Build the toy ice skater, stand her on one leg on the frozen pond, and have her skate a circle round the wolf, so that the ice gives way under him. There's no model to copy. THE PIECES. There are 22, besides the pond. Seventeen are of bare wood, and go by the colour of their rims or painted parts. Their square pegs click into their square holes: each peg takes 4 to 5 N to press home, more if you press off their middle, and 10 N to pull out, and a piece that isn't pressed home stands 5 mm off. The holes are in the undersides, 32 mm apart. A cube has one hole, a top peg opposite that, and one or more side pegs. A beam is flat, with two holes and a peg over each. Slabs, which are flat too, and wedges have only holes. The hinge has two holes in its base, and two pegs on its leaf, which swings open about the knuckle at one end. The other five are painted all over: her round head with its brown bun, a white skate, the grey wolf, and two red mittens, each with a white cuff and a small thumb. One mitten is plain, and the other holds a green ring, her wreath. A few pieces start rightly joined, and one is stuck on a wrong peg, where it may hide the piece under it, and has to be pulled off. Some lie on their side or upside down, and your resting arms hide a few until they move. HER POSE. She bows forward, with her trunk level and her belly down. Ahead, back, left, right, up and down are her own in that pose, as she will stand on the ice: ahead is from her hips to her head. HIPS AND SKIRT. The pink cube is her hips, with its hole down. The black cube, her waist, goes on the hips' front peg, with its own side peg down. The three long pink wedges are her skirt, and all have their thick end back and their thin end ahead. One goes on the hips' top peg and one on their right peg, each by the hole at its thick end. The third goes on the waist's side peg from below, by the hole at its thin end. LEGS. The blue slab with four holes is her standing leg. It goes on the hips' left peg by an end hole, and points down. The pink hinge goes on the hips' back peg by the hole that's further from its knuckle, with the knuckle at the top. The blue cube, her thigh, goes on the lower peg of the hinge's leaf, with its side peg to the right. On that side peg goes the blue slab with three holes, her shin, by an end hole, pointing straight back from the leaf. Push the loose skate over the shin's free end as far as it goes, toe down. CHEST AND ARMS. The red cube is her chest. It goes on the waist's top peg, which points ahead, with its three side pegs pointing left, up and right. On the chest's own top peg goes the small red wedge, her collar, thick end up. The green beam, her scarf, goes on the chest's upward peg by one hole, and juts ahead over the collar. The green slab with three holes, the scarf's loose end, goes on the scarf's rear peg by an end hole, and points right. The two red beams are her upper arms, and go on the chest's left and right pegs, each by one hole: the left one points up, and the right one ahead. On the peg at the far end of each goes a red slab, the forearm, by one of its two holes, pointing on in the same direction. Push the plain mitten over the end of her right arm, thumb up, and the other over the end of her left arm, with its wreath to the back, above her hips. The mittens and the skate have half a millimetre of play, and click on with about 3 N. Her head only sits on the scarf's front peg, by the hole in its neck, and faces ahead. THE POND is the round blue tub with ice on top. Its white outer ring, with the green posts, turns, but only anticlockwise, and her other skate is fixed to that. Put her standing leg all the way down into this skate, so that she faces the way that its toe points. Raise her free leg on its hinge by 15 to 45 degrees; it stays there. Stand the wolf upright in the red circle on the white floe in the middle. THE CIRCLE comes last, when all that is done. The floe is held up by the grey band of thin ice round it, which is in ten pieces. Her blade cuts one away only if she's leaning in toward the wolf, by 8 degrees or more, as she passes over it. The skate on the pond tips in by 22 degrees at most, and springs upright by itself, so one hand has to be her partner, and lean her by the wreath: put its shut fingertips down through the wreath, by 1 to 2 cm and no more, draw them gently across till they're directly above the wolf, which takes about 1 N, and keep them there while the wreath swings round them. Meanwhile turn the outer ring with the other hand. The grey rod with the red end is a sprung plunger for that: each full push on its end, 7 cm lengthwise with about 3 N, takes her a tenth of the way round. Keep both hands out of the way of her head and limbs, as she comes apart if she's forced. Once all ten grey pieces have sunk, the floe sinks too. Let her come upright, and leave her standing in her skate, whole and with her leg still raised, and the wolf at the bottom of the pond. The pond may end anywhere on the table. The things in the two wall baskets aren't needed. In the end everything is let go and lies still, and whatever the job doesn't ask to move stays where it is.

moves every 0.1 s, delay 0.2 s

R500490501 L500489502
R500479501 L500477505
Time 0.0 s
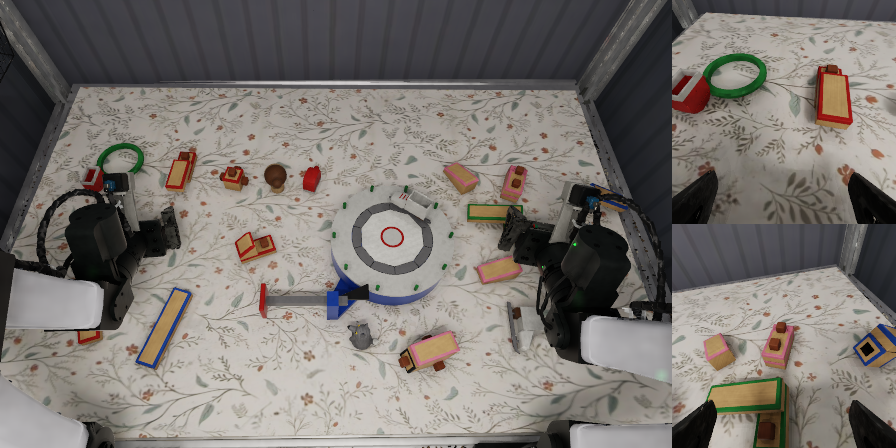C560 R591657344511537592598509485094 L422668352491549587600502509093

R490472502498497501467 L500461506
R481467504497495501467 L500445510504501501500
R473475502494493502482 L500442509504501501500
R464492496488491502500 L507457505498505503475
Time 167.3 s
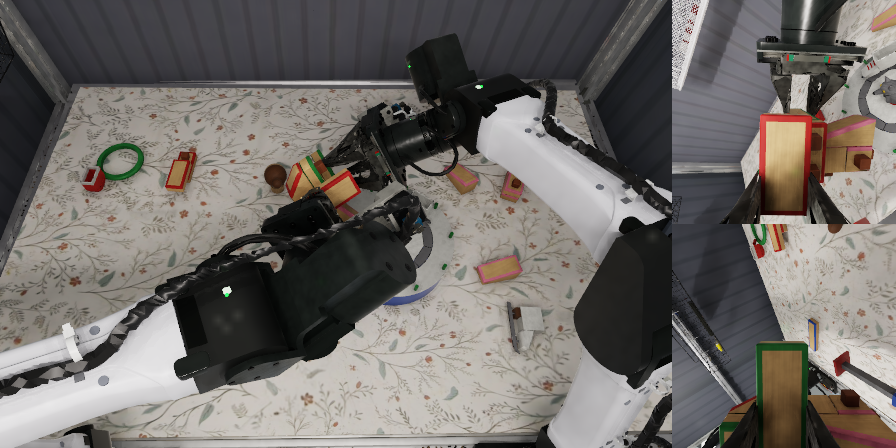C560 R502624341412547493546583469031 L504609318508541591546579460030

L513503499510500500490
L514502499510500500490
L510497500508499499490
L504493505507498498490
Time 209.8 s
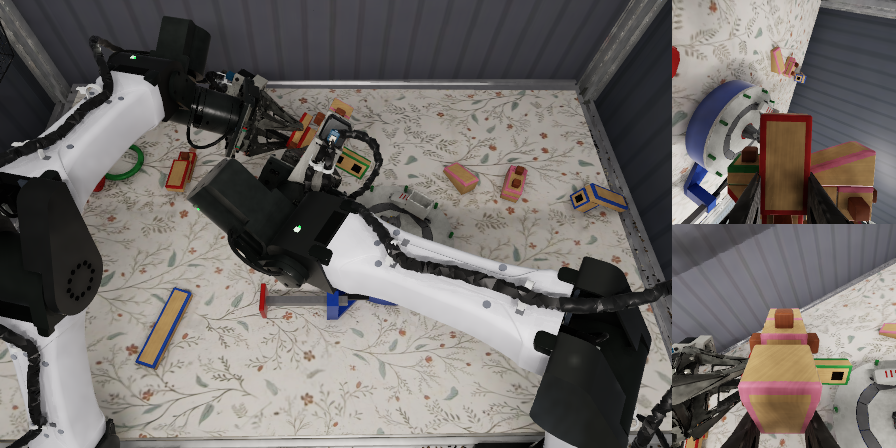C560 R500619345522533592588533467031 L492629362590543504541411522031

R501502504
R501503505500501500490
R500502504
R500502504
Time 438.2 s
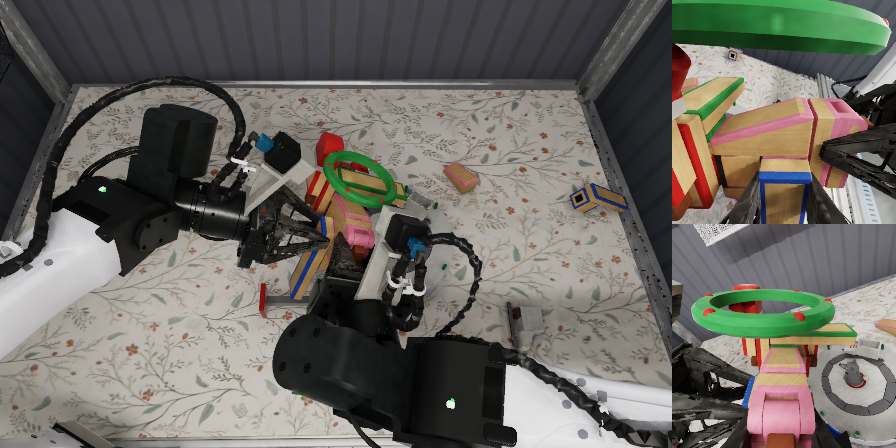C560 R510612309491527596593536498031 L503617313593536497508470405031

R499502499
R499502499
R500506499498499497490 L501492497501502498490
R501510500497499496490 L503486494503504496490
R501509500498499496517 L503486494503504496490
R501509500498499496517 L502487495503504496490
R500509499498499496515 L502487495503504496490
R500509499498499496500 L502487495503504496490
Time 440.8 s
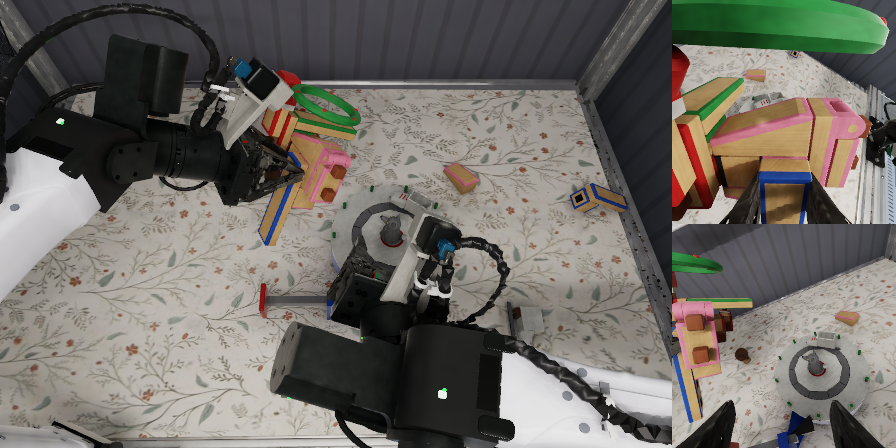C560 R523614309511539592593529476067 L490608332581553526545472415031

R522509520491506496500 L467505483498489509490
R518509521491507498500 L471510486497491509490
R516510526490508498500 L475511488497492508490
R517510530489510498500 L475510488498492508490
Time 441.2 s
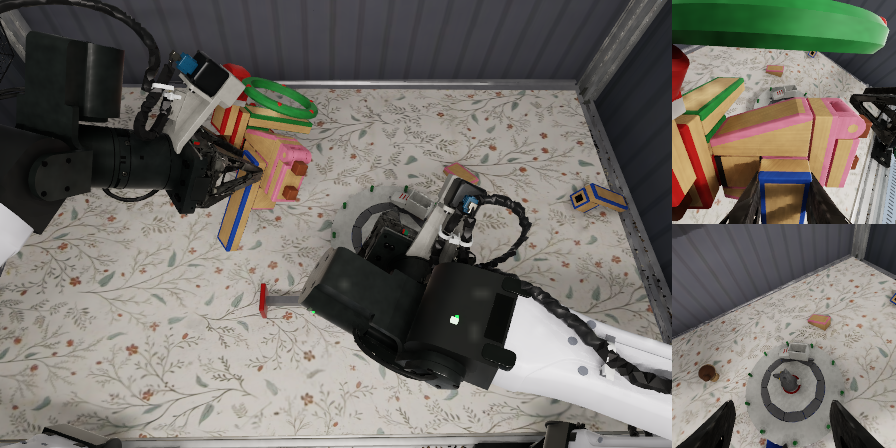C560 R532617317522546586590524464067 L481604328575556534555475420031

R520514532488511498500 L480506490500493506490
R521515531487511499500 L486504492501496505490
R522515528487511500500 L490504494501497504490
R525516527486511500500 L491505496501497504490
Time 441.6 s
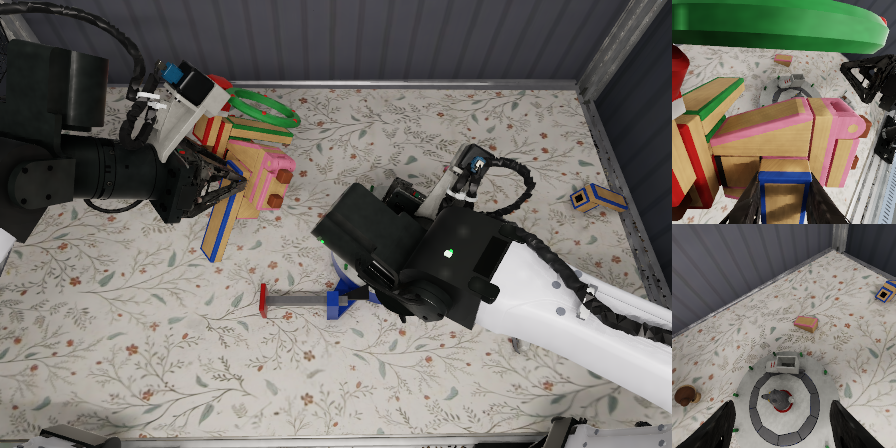C560 R538620329534554577584521449067 L477605325572560536559475423031

R526517526486511501500 L491505497501497504490
R528518526486511501500 L491505497502497504490
R531519524486511502500 L492504497502497504490
R532519522487511503500 L492504497502497504490
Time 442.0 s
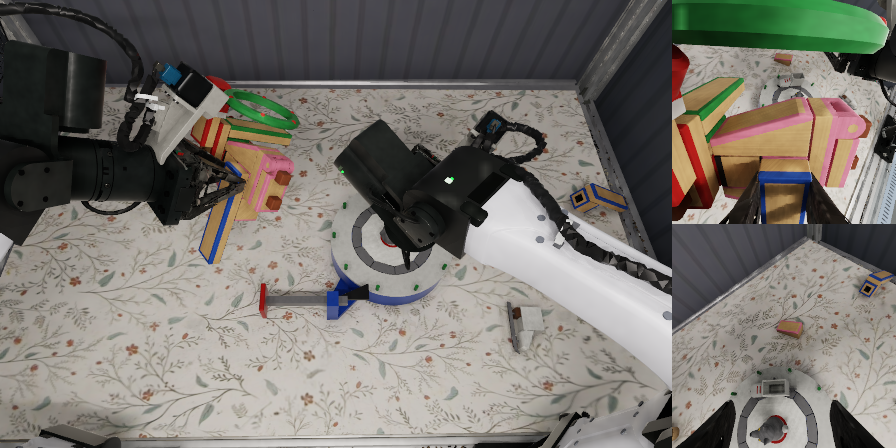C560 R547624339543562565574517435067 L476606325572560536559475424031

R533519521487511503500 L492503497502498504490
R522514513490507502500 L492503497502498503490
R522515511490506503500 L492503497502498503490
R526516511489507504500 L492503497502498503490
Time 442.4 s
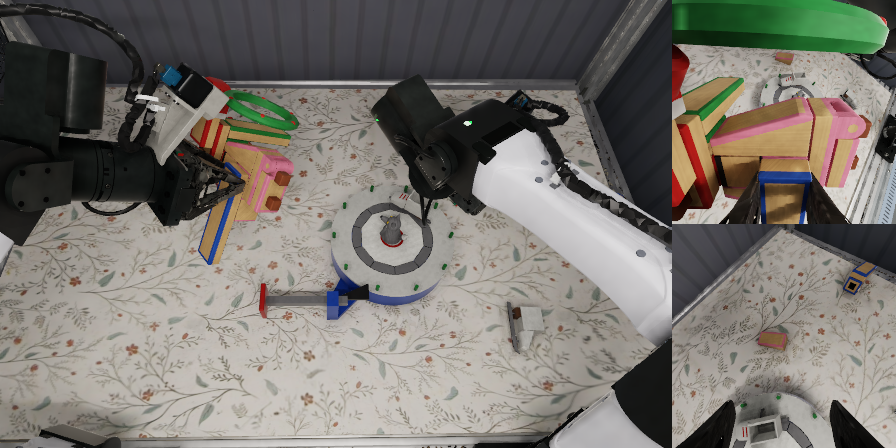C560 R558628348549570553563513424067 L476606325571560536560475424031

R532517516489509505500 L493503497502498503490
R527515512490508503500 L493503497502498503490
R527517508490507504500 L493503496502498503490
R528517507490507505500 L493503497502498503490
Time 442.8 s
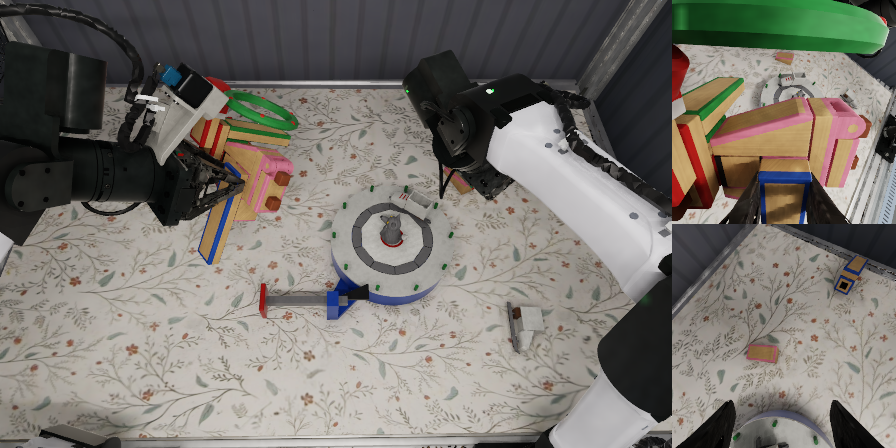C560 R568632354550575543554511417067 L476606325571560536560475424031

R533518510490509506500 L493503497502498503490
R528515507491508505500 L493502496502498503490
R528516504491507505500 L493502496502498503490
R529517503491507506500 L493502497502498503490
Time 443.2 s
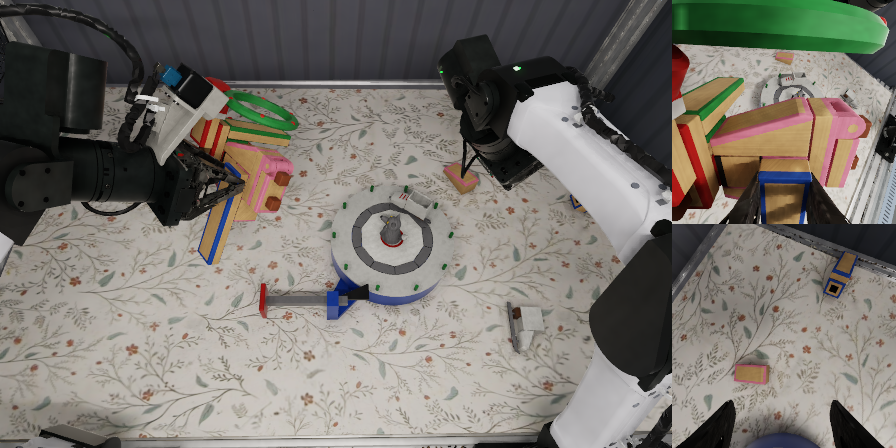C560 R578636358550580533545509411067 L476606325571560536560475424031

R534518505491509507500 L493502497502498503490
R528516503492507506500 L493502497502498503490
R528517500492507506500 L493502496502498503490
R529517499492507507500 L493502497502498503490
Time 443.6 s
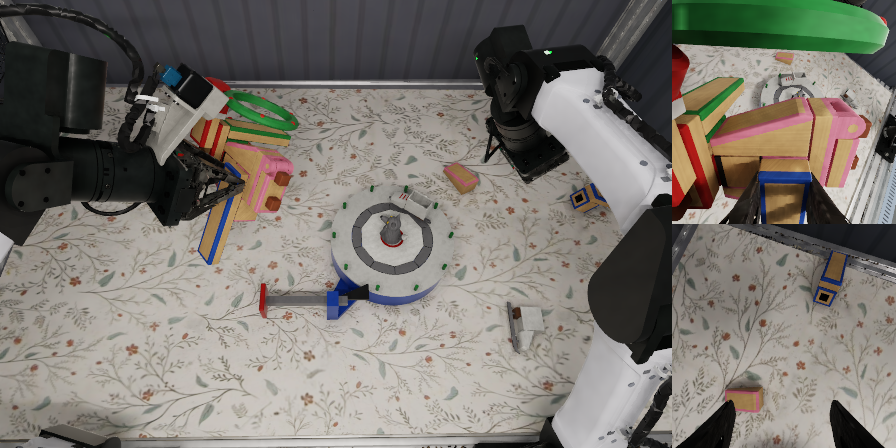C560 R588640361548584524535507407067 L476606325571560536560475424031

R534519501492508509500 L493502497502498503490
R528516499493507507500 L494503498501498503490
R529518496493507507500 L494503498501498503490
R528518495493507508500 L494503498501498503490
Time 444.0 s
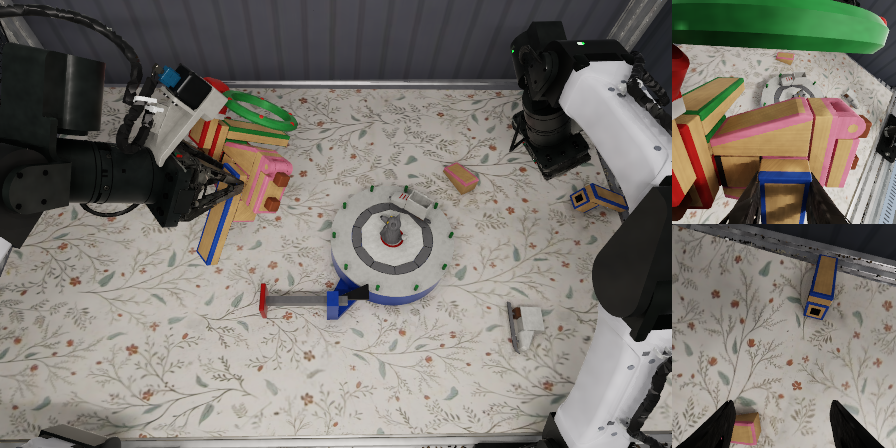C560 R599644362545588517526506404067 L476606325571561536560476424031

R533519496493508510500 L494503498501498502490
R527516495494507508500 L494502498501498502490
R526516492494506508500 L494502498501498502490
R520515492494505507500 L494502498501498502490
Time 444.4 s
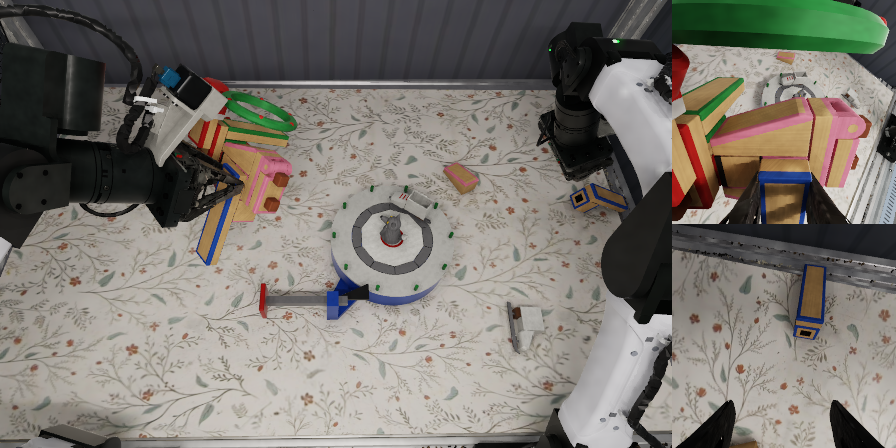C560 R610648362540591511516505401067 L476606325571561536560476424031

R518514494495504508500 L495502498501498502490
R517514494495504507500 L495502498501499502490
R516513492495504507500 L495502498501499502490
R508510493495502505500 L495502498501499502490
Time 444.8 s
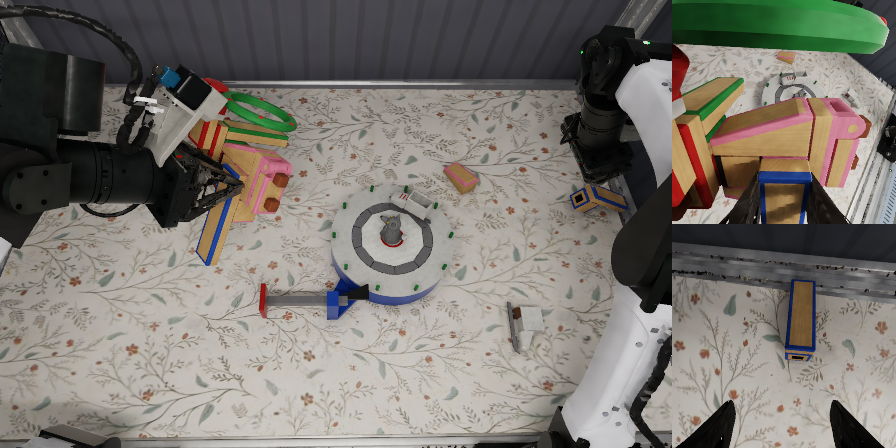C560 R617651362536593507510504401067 L476606325570561536560476424031

R504509493495501505500 L495502498
R503508493495501504500 L495502498
R505509493496502504500 L495502498
R508509492496502504500 L496501498
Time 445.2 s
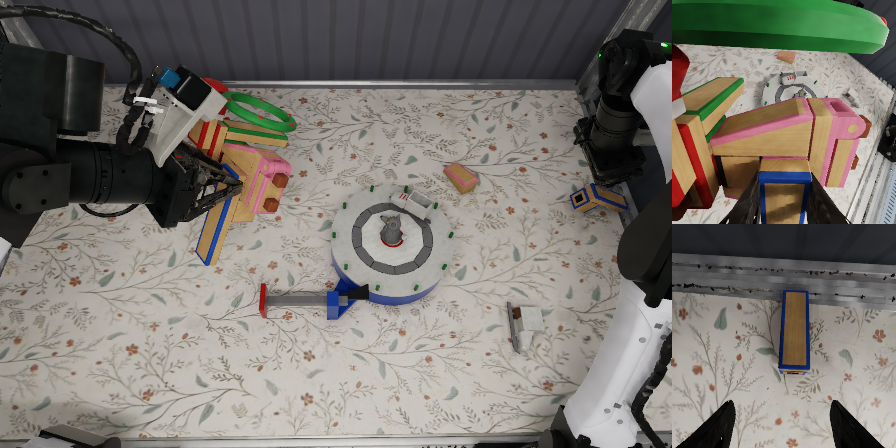C560 R620652361533594505507503400067 L475606325570561537560476424031

R508509492496502504500 L498501499
R508510493496502505500
R505509494496501504500
R501508494496501504500
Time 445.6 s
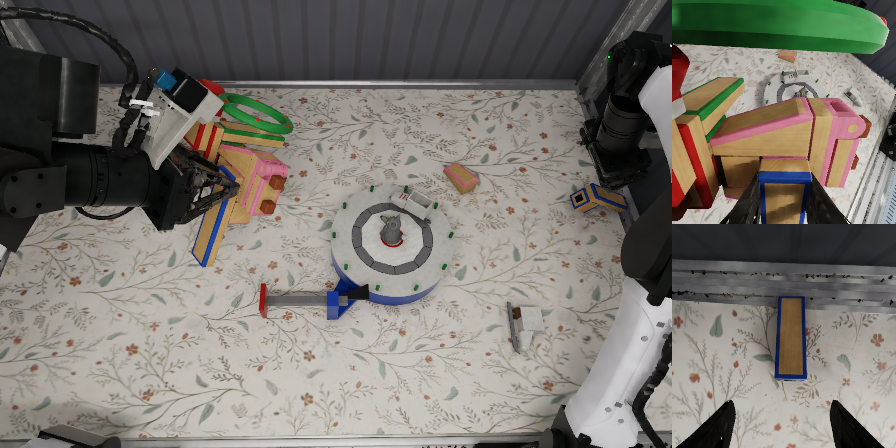C560 R623653360532595504504503400067 L475606325570561537561477424031

R499506493496500503500
R498505494496500503500
R498505494496500503500
R498505494496500503500
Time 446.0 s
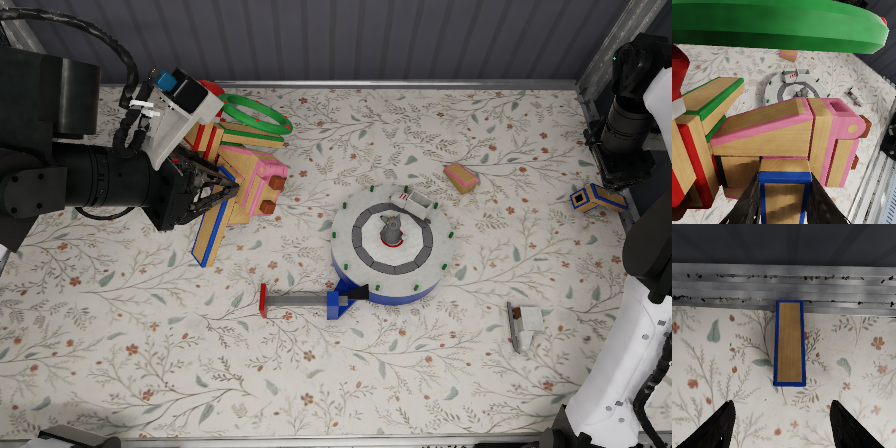C560 R624654360531595504503503400067 L474607325569562537561477424031

R498506494496500502500
R498507494496500502500
R498507494496500502500
R498507494496500502500
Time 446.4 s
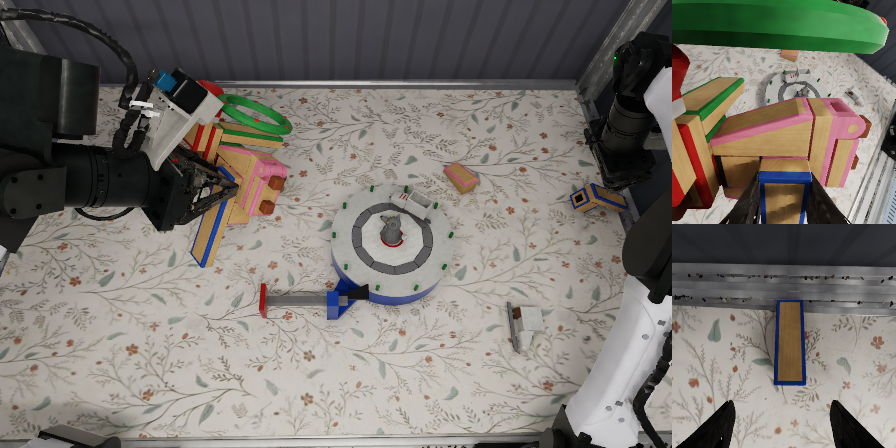C560 R624654360531595504503503400067 L474607325569562538561477424031

R498507494496500502500
R498507494496500502500
R498506494497500502500
R499504496498500502500
R499502497
R500502497
R500502497
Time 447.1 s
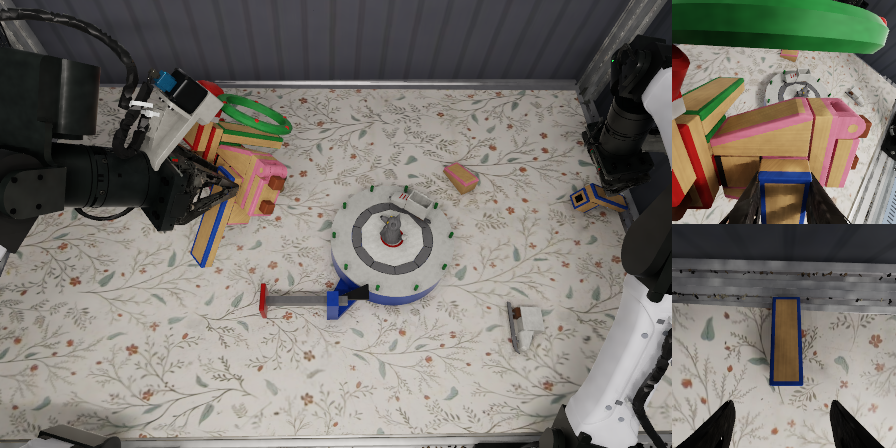C560 R623655360530595502504501400067 L474607325569562538561477424031

R500502497
R500501497
R500501497
R501501497
R501501497
R501501497
R501501498
R501501497
R501501497
R503510498
R505517497
R505518497
R506518499
R506516502
R506517502
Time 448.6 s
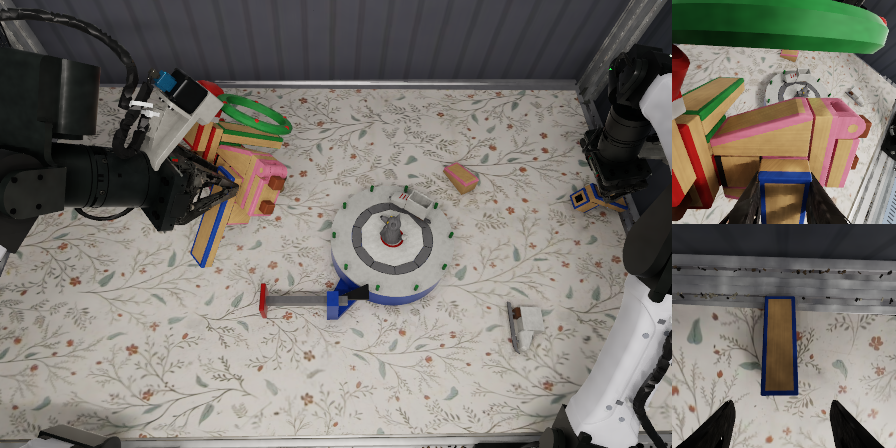C560 R624659359529596500503499400067 L474607325569562538561477424031

R504514501
R504513501
R504512501
R504513500
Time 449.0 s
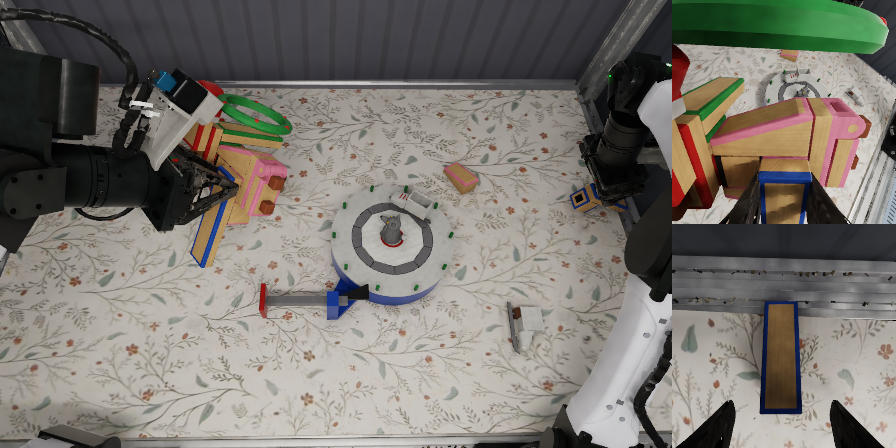C560 R625662359529596501503500400067 L474607325569562538561477424031

R504514500
R504515499
R503513499
R502510499
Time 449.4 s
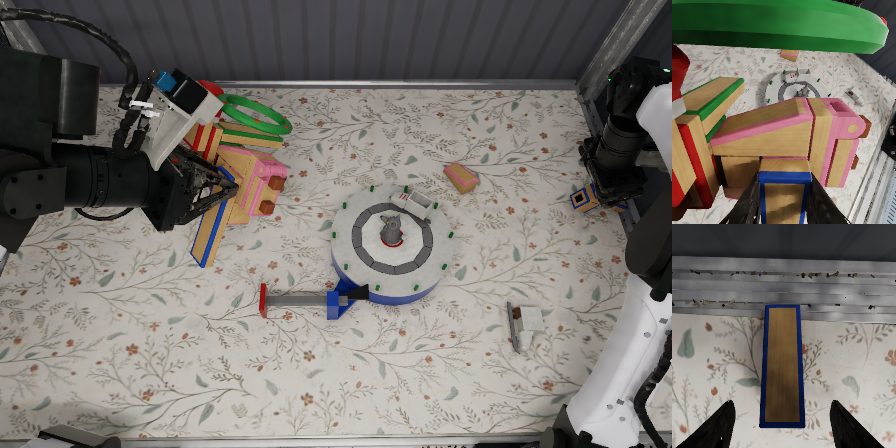C560 R626664359529596501503500400067 L474607325569562538561477424031

R501507500
R501505500
R501505499
R501505499
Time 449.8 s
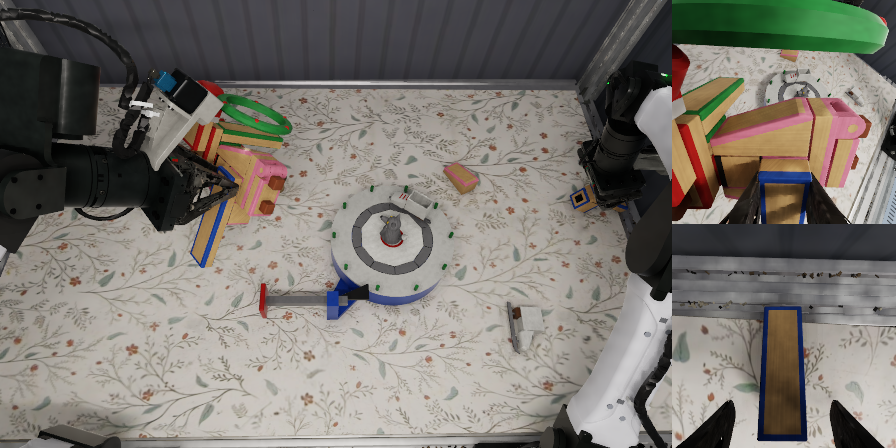C560 R626666359529596501503500400067 L474607325569562538561477424031

R501505499
R501505499
R501505499
R500505498
R500503498
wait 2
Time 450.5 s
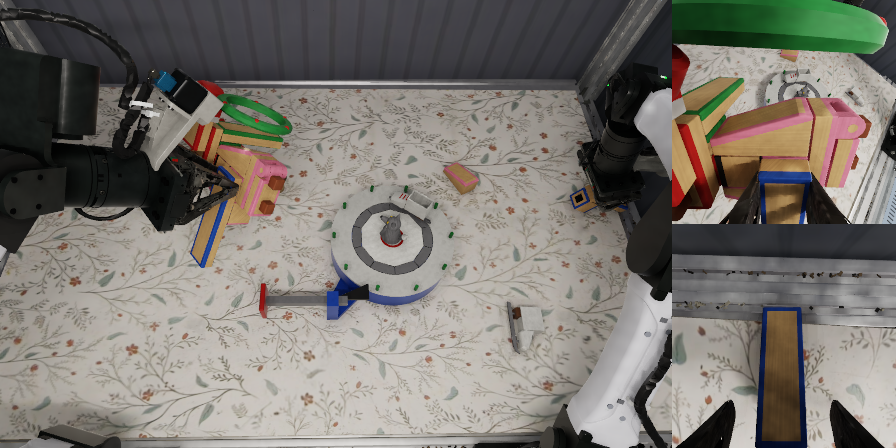C560 R627667359529596501503500400067 L474607325569562538561477424031

hold
R500500500500500500460
R500500500499500500460
R500500500500500500460
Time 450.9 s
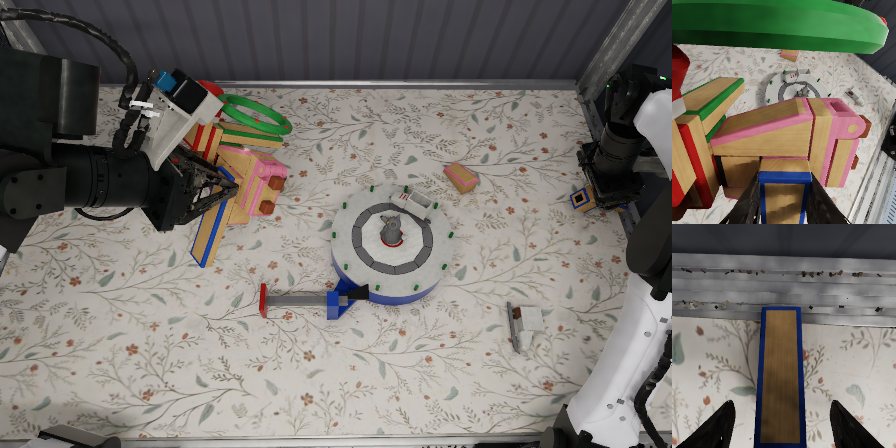C560 R627667359529596501503500400049 L474607325569562538561477424031

R500500500499500500470
R500500500499500500471
R500500500500500500471
hold
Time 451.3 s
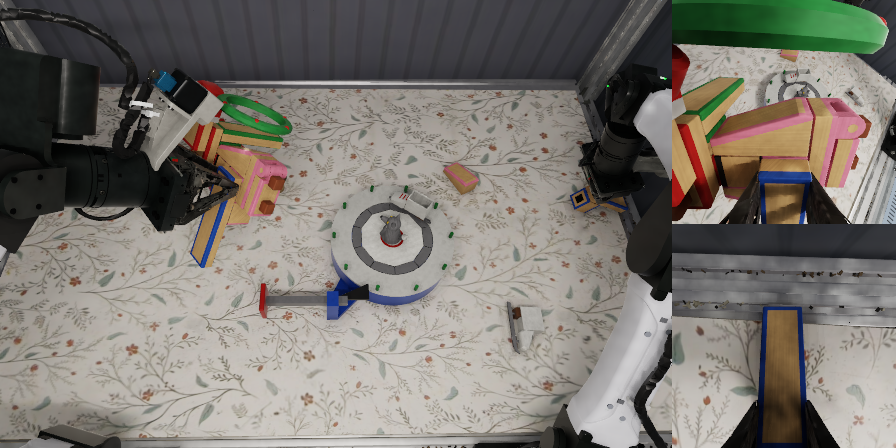C560 R627667359529596501504500400031 L474607325569562538561477424031

L502499500497498498490
L503499500494497496490
R500488501 L506498499487494492490
R501477501 L508498499482492489490
R495465509503499500490 L511497499479492488490
R490457515507498499490 L512496499478493487490
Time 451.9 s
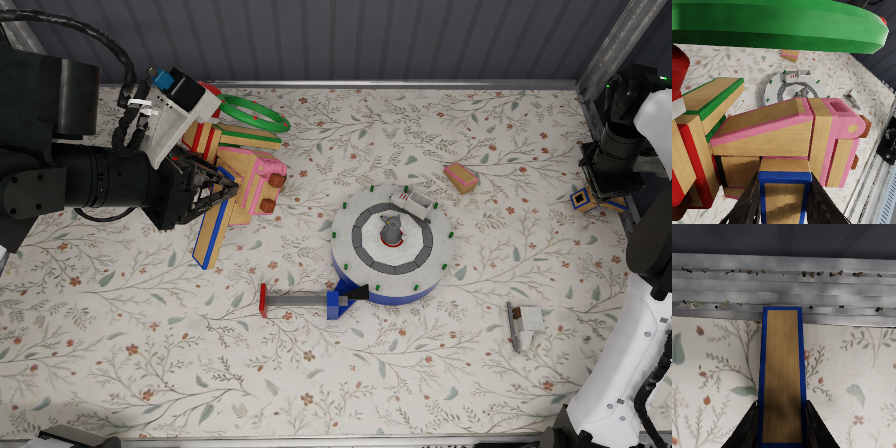C560 R627666359529596501504500400031 L474607325569562537564470430031

R486461515507498499490 L512494499481494488490
R477472520510497500490 L512491498481495488490
R469478528515496500490 L512490497481495488490
R466481532518496500490 L512490497481495489490
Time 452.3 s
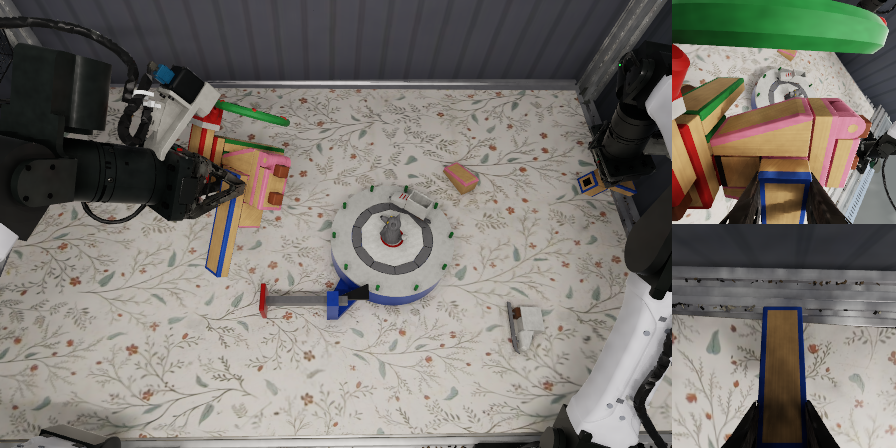C560 R626657363529595506505505400031 L476608325572562532567453442031

R464479536522497500490 L512492496480495489490
R465470540526497500490 L512493495479495489490
R468463542528498500490 L511493495480495489490
R466459543529497501490 L511493495479495489490
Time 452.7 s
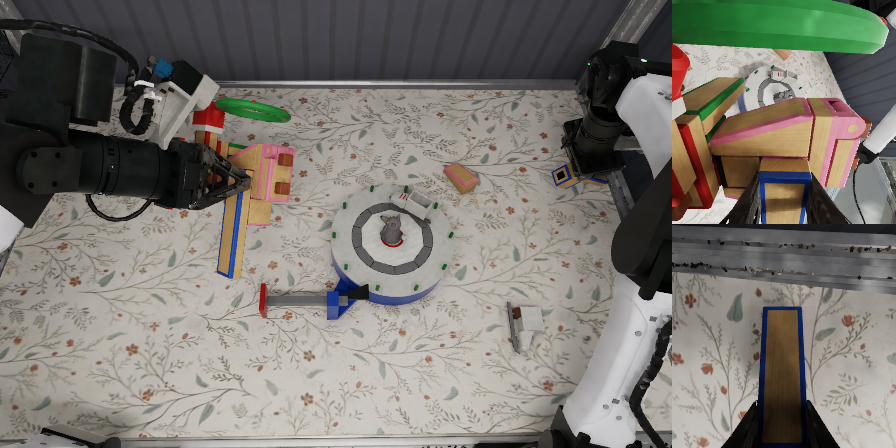C560 R615661370527595516511514402031 L478607325575560528566440454031

R463459542530497502490 L512492495478495489490
R463460539528497502490 L512491496479495489490
R460458537528497503490 L512492495478495490490
R459454538530496504490 L512493494477495490490
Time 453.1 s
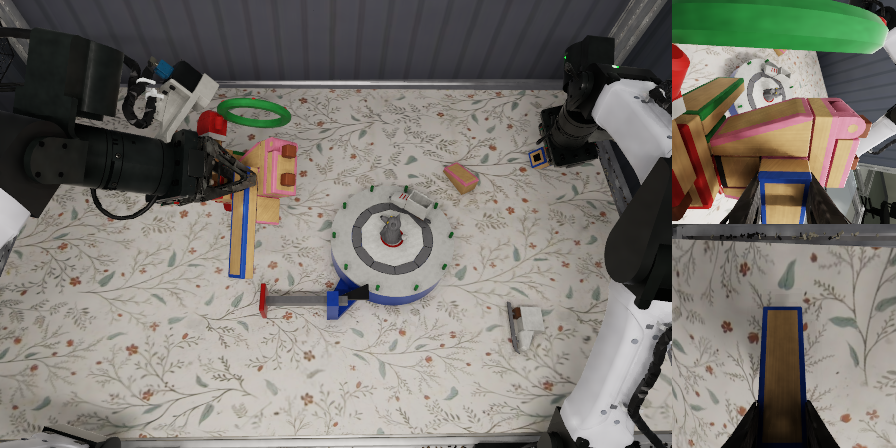C560 R605660379525591534515531406030 L480606325577559524563429469031

R461452534529496504490 L511493495478496490490
R459448533530496505490 L511493494477496490490
R457445533531496506490 L511493494476496490490
R457445530530496507490 L511493494477496491490
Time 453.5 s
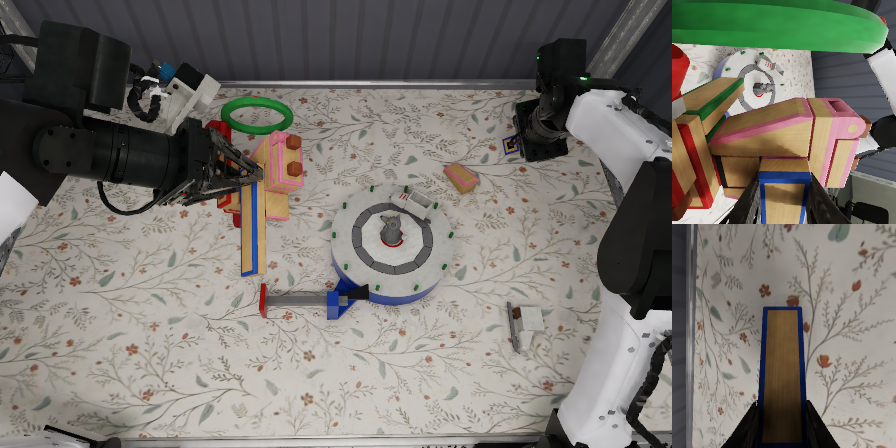C560 R594658385521584549518546413030 L482605325580557520560421485031

R455443527530495508490 L511493493477496491490
R454440525531494508490 L511493492475496491490
R457439523530495508490 L511493492476496491490
R455436520530494509490 L511493493475496491490
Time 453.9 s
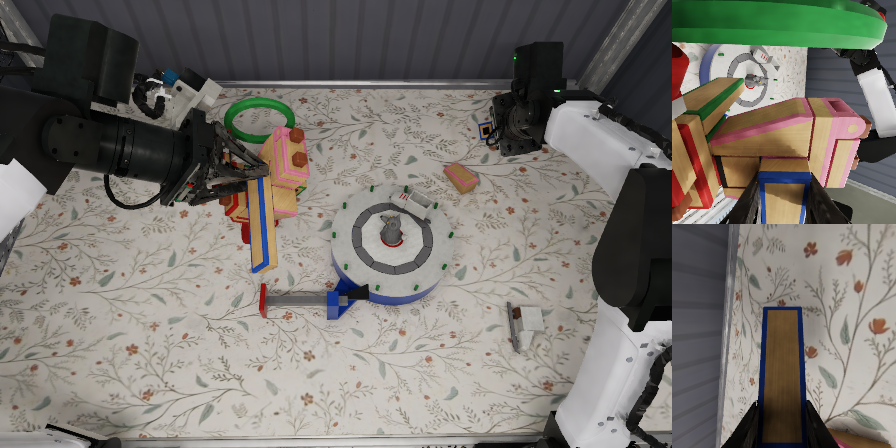C560 R582654390514576563520560423030 L484605325582555516556417502031

R453433519531494510490 L511494492474496491490
R465438515526495509490 L509494493479498492490
R467438514526496509490 L508494492480498493490
R465436511527495510490 L508494492478498492490
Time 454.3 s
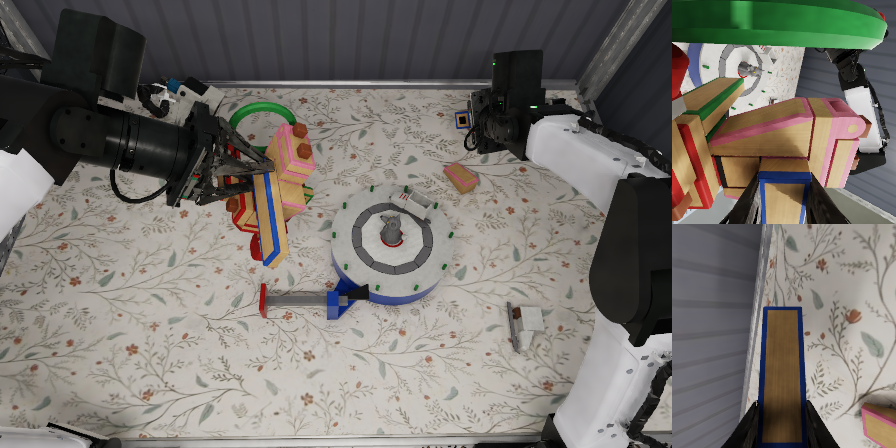C560 R570650392506566575521572434030 L486604325584553512551416519031

R458434506528494511490 L510493492475497492490
R463436506525494510490 L509494492478498493490
R465433506525494510490 L508494492479498493490
R465430503527494511490 L508494491477498493490
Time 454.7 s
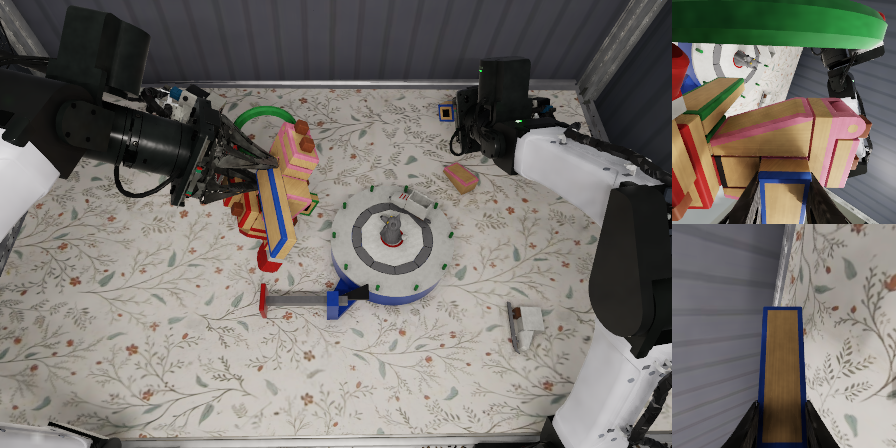C560 R561646392499558582520580444030 L487603325585551509547417531031

R460429498528493513490 L509493491474498492490
R465434499525494511490 L509494492478499493490
R466432499525494511490 L508495491478499494490
R467428496526494513490 L508494490476498494490
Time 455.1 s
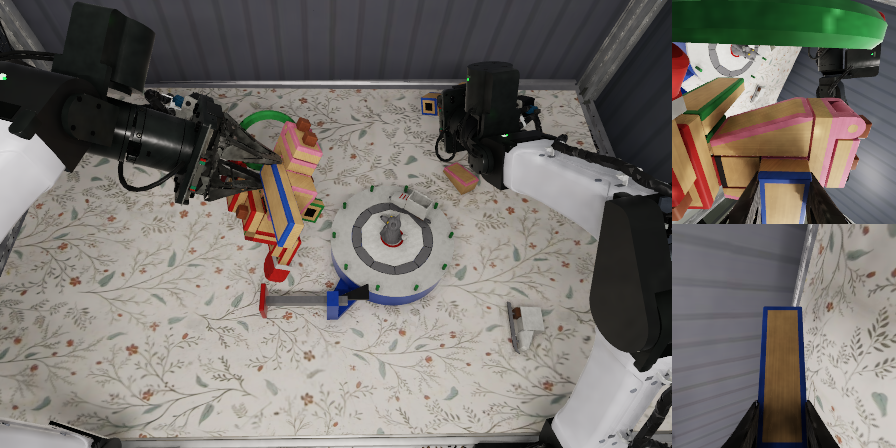C560 R552641391491548587517587454030 L488603326587549506542420543031

R462426489527492514490 L509493491473498493490
R468430491524493513490 L508494491476499493490
R468429491525493513490 L508496490476499493490
R469427487526493514490 L508495489475499494490
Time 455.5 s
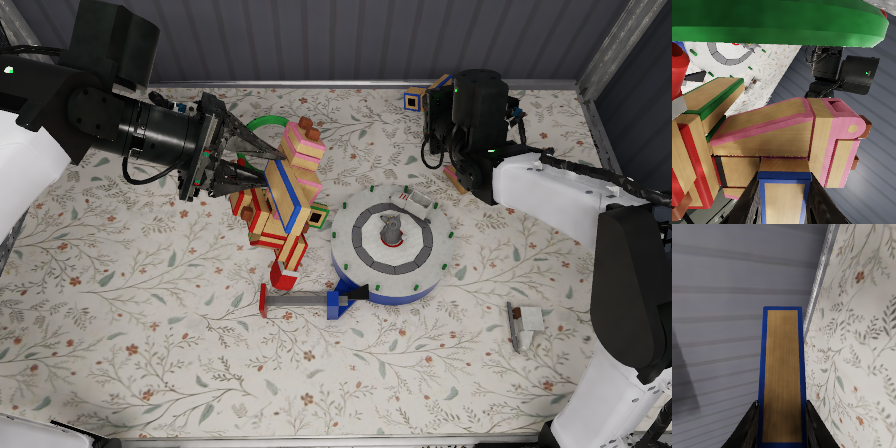C560 R544636389483538591514592464030 L490602326588548504538425554031

R465425480527492515490 L509494490472498493490
R471429484524493513490 L508495490475499494490
R472426484524493514490 L508495490475499494490
R474425480525492516490 L508494490474499494490
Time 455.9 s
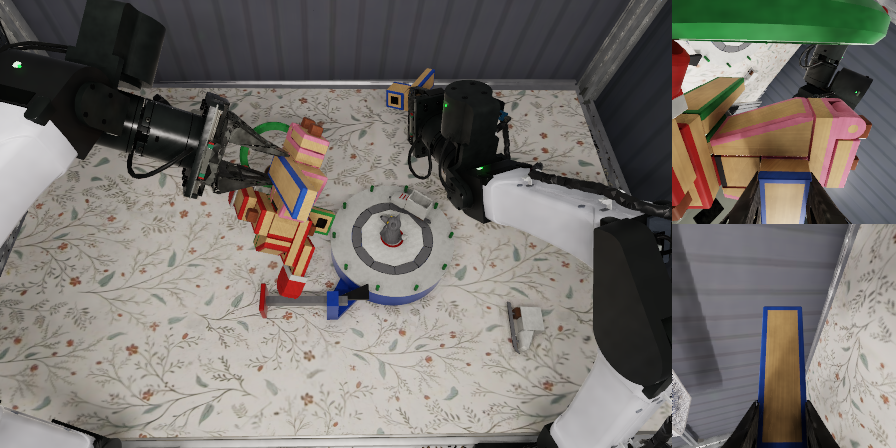C560 R535631385475527593510596475030 L491601326589546501534432565031

R480433481522494514490 L507493490477500494490
R475431476523492515490 L507494490474499494490
R474428474524492515490 L507494489473499494490
R480432478522493514490 L507494489476500494490
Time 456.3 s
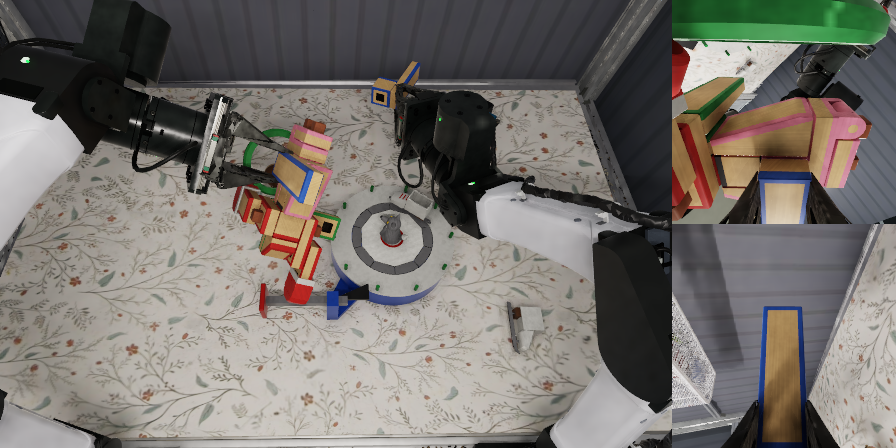C560 R530626381469517594504599484030 L492601326590544499531439573031

R479429472523492515490 L507494489474500494490
R479427467524491517490 L508493490472499494490
R483433471521492515490 L507494490475500495490
R481431469522491515490 L507494489474500495490
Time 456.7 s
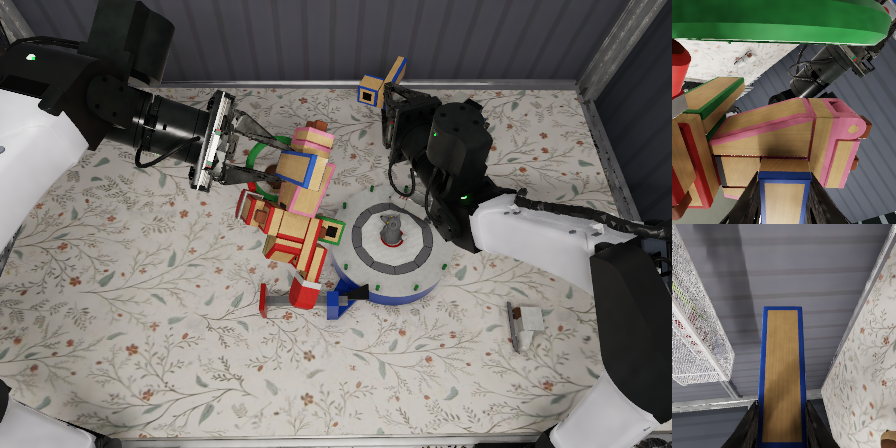C560 R524621376463506593498600493030 L493600326591542497527448581031

R483429464523491517490 L507494489472500494490
R488436468521492515490 L506494489475500494490
R486434462521491516490 L506494489473500494490
R486431459522490517490 L506493489472500495490
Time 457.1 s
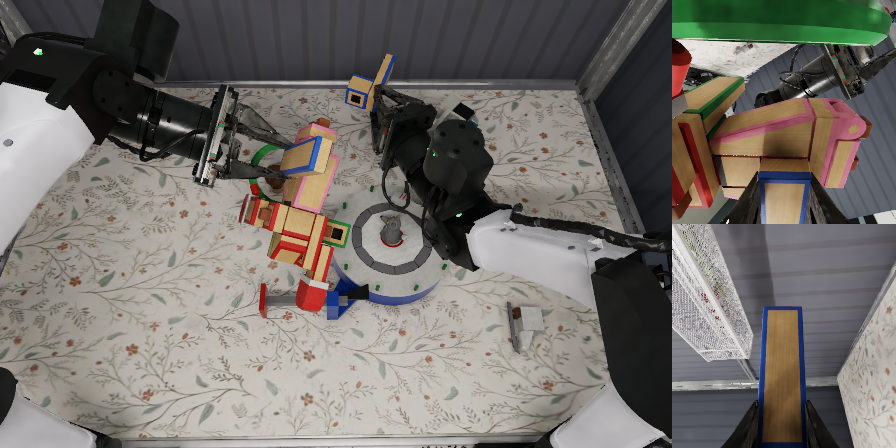C560 R519616369457496590491600501030 L494600326591540494524457587031

R489436464520492515490 L506494490475501495490
R490438461520492515490 L506495489476501495490
R493442461518494514490 L505495488477501495490
R494447459517494513490 L505495488478501495490
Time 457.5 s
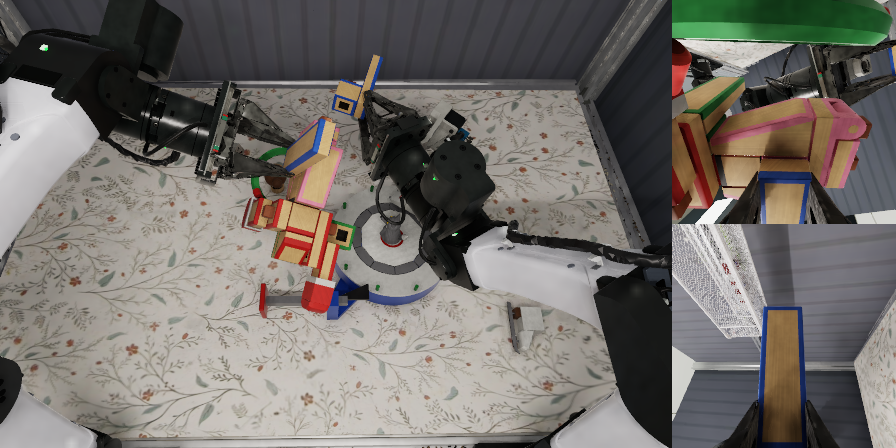C560 R515610362452486587484598508030 L494599327592538493522465591031

R495447462516495513490 L504495489479501496490
R499448467516496513490 L504496489480502496490
R502452475514498512490 L504496489482502496490
R503455477513499511490 L504496489483502496490
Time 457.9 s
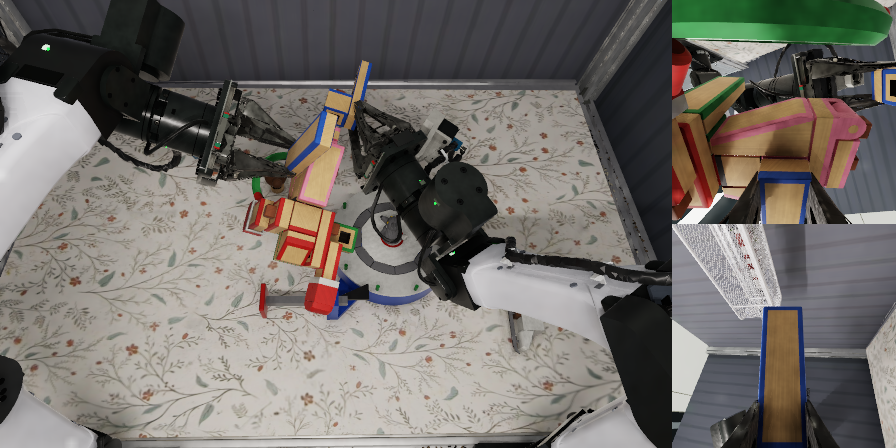C560 R511607354448480583480597511030 L495599326592538492521470593031

R504458478512499510490 L504496489483502496490
R504459477511499510490 L504496489484502496490
R504460477511500510490 L503496489484503496490
R503459477511500510490 L503496489485503496490
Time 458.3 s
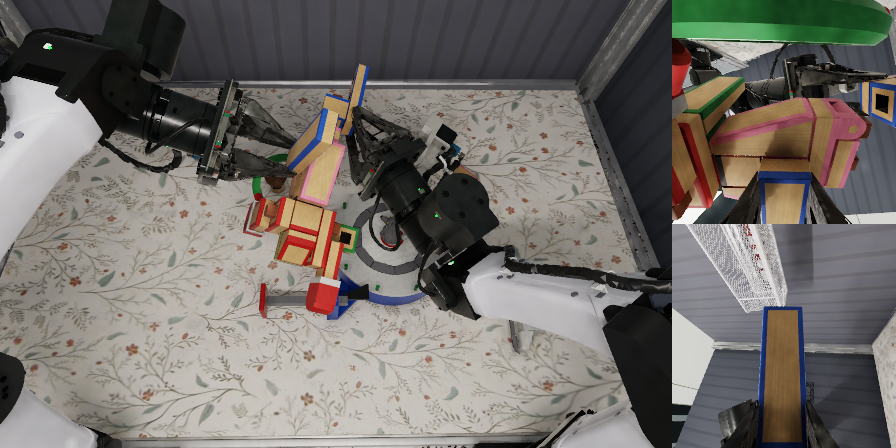C560 R510607351447478582479597513030 L495599326592537491520472594031

R503460477511500509490 L503496489485503495490
R505461481511500509490 L503496489485503495490
R506460484511500509490 L503496489485503496490
R506461486511500509490 L503496489485503496490
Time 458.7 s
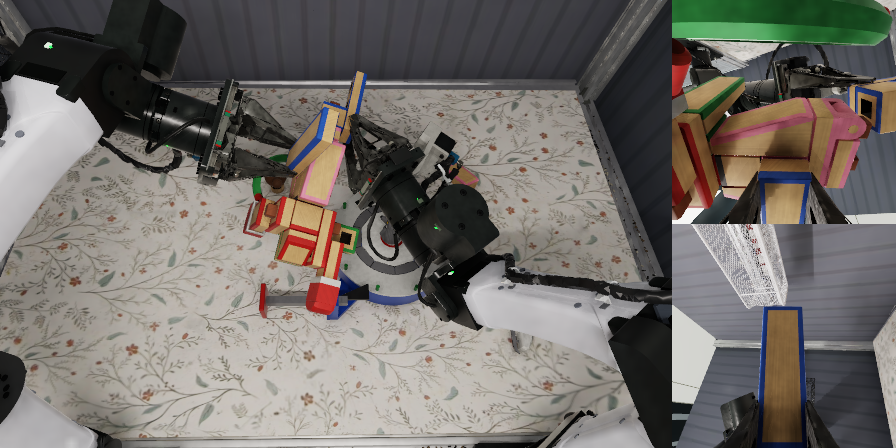C560 R510607348447477582478597513030 L495599326592537491520472594031

R505461487511500508490 L503496489485502496490
R505461487511500508490 L503497489486502496490
R505461487511500508490 L503497490486502496490
R505461486511500508490 L503497489486503496490
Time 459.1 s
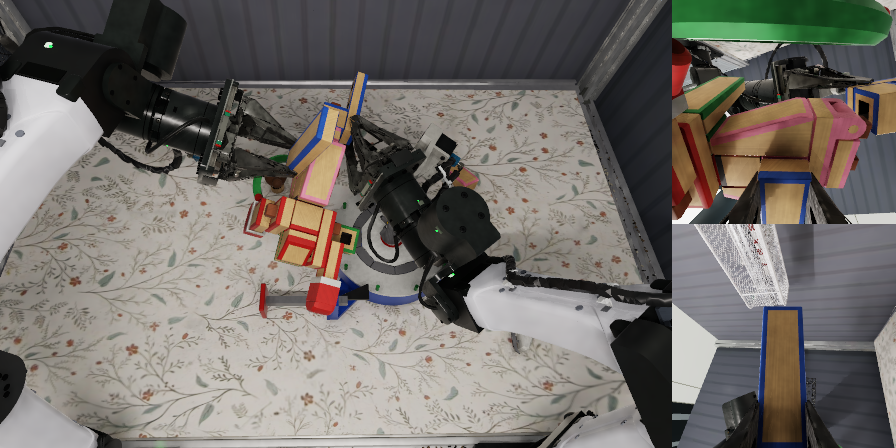C560 R510607348448477582478597513030 L495599326592537491520473594031

R505461486511500508490 L503497489486503496490
R504461486511499508490 L503497489486503496490
R504461486511499508490 L503497489486503496490
R504461486511499508490 L503497489486503496490
R505461487511500508490 L503497489486503496490
R505461487511500508490 L502497490487502496490
